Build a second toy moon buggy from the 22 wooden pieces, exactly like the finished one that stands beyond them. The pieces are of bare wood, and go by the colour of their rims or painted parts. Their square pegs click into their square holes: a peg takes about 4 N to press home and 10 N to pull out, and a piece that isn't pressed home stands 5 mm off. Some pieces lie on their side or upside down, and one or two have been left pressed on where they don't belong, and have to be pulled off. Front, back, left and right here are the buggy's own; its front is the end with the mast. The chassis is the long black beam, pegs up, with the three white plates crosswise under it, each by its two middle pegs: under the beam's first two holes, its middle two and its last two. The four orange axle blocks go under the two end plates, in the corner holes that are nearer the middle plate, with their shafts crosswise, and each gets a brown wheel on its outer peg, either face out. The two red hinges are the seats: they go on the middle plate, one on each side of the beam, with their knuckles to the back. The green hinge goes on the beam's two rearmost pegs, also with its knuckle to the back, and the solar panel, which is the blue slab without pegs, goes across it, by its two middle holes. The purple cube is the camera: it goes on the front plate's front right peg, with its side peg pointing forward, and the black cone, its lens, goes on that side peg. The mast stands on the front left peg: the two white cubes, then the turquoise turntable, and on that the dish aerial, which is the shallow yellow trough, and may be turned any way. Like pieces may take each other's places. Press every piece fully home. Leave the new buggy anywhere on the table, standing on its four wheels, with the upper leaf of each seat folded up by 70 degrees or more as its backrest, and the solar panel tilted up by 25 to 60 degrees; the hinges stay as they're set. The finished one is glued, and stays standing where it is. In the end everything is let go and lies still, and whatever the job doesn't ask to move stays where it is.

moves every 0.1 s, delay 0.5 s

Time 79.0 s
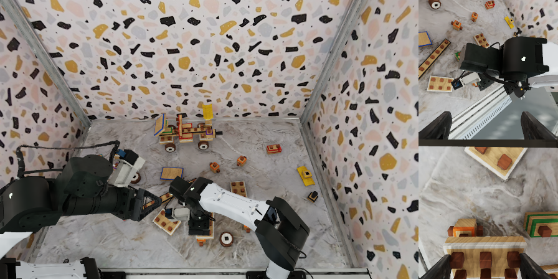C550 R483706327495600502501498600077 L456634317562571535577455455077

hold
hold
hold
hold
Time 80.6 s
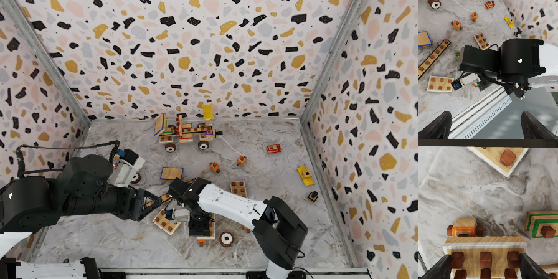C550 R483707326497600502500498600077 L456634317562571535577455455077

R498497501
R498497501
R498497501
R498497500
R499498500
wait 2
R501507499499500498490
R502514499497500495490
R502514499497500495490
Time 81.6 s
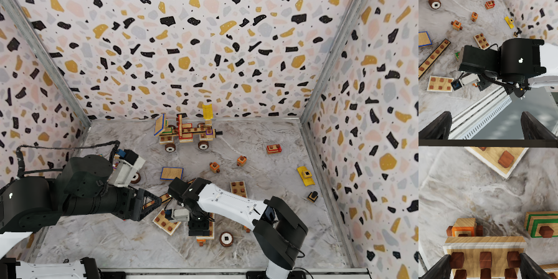C550 R483707327497600502501498600077 L456634317562571535577455455077

R502513499497500496490
R502508499499500497490
R501505499
R503508499
R504511499
R505515499499499497490
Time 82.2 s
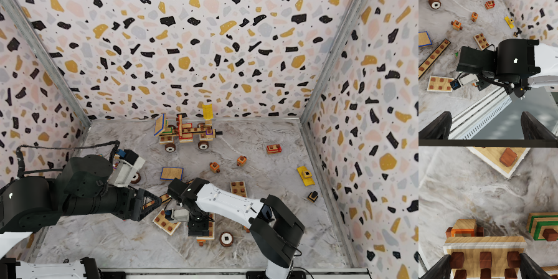C550 R483709327500600500501500600077 L456634317562571535577455455077

R508519498499499495490
R510521497499499495490
R510522497499499495490
R510521497499499495490
R510518497499499494490
R508512498499499496490
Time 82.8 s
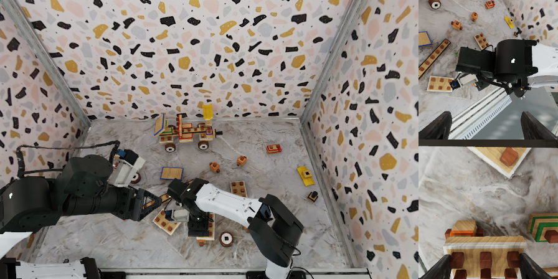C550 R483710327500600500501500600077 L456634317562571535577455455077

R505506498500499498490
R503501499500499499490
R501496499501499500490
R501497499
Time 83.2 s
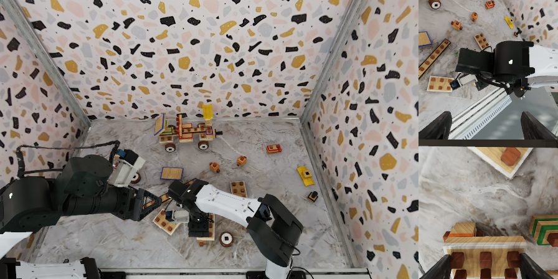C550 R483711326499600500501500600077 L456634317562571535577455455077

R500497500
R500497500
R501497500
R500497500
R500497500
R500497500
R501497500
R501497501
R501498501
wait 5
R500490500
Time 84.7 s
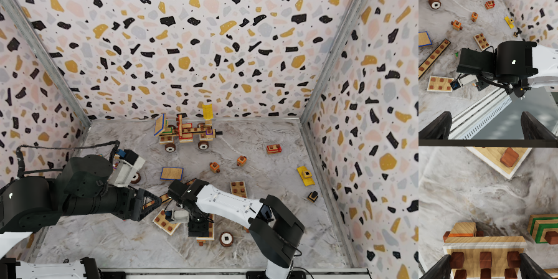C550 R483710327499600501501499600077 L456634317562571535577455455077

R500479500
R511463503500501501490
R524453505500502501490
R551459505500504501490
R572470505499505500490
R578488497498505498490
R574502488497503497490
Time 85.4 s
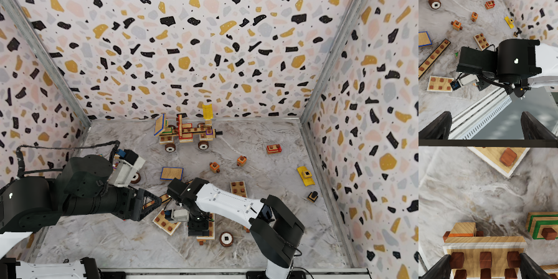C550 R483705327498600502500498600077 L456634317562571535577455455077

R559511484496501497490
R549513484497500498490
R538514487
R531516487498500499490
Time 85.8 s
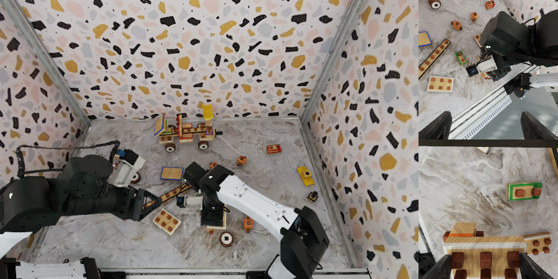C550 R501691331494600507509494599077 L456634317562571535577455455077

R523517489
R518518490
R511527494
R506535497
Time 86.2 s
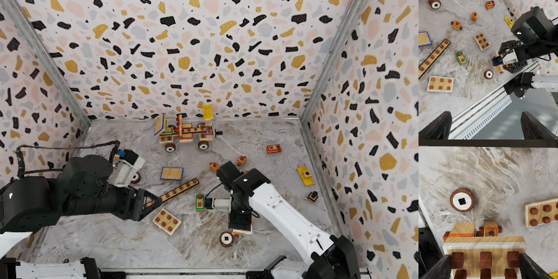C550 R519692326495600507512494599077 L456634317562571535577455455077

R502536499
R499531502
R498520505
R498513504
